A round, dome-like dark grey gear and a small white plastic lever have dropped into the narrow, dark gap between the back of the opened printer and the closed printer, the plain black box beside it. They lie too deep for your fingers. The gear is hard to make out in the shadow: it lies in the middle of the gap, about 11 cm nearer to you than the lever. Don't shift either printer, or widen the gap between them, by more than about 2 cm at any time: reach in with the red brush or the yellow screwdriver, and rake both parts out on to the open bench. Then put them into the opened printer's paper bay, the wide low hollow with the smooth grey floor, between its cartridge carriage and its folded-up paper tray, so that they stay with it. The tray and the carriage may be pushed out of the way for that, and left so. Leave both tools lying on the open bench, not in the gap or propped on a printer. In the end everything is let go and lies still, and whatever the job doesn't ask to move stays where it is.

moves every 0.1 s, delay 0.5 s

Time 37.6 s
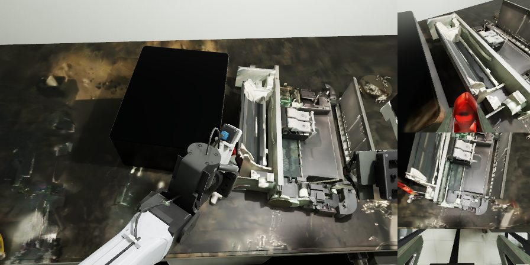C556 R572599298497587549600502503092 L513634321550547573583499444026

L481491494501491499490
L485482501500494500490
L489468507500497500490
L495452512502499499490
L495451513505500497490
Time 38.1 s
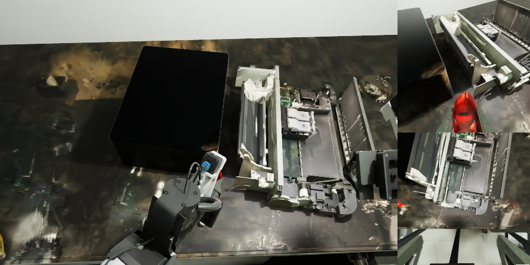C556 R572599298497587549600502503092 L506634309547545576585500447026

L496458510505500497490
L494475505504499498490
L493482504504498498490
L492486503504498499490
L491487503504497499490
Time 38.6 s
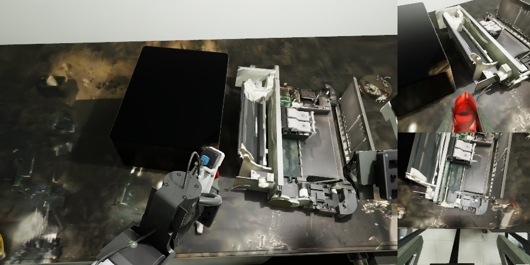C556 R572599298497587549600502503092 L505626310546550574585500447026

L491487504504497499490
L491487504504497498490
L491487504503497498490
L491487504503497498490
L491487503504497498490
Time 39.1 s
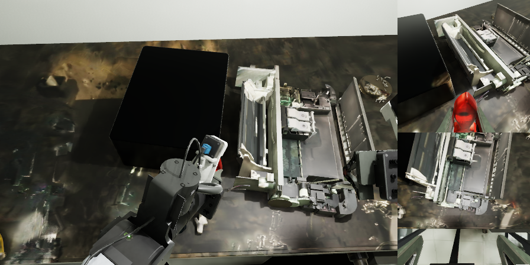C556 R572599298497587549600502503092 L506623310547549573584500446026

L491487503504496499490
L491488503504496499490
L491487503504496499490
L491488503504496499490
L491487503504496499490
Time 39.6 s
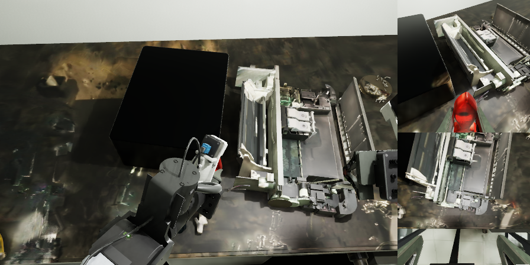C556 R572599298497587549600502503092 L506623310548549573584499445026

L491488503504496499490
L491488503504496499490
L491487503504496499490
L491488503504496499490
L491488503504496499490
L491487503504496499490
L491487503504496499490
L491488504504496499490
L491487504504496499490
L491488503504496499490
L491487503504496499490
L480490503500499502490
L470492503497502506490
L451492503493509512490
L442489501490515516490
L437489500489521518490
L440493501489526519490
L439501502487528520490
L438504503488530521490
L436509505489529523490
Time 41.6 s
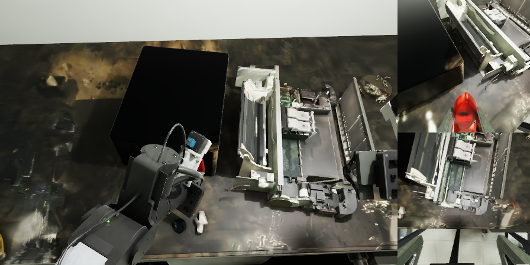C556 R572599298497587549600502503092 L490626310541569560582500443026

L434516506490529525490
L433530505490526530490
L431541504489523534490
L433550500488519537490
L434554498488516538490
